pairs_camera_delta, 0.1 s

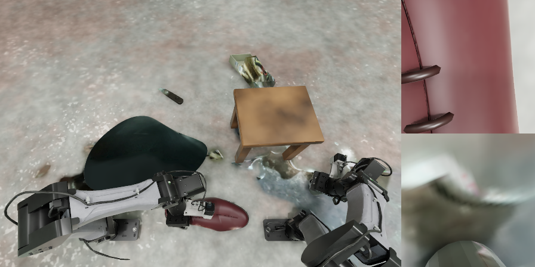R 448 191 760, 10 19 98, 93 34 -16, 71. L -53 298 700, 20 73 65, -6 67 -74, 42. Camera 815, 0 -43 -90

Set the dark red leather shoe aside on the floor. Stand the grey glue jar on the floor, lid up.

R: position x=-6 y=-9 z=-37 rotation rx=-0.4 ry=+0.0 rz=+0.1 grip=+1 | L: position x=-12 y=-25 z=-24 rotation rx=-0.1 ry=-1.1 rz=+0.4 grip=+1
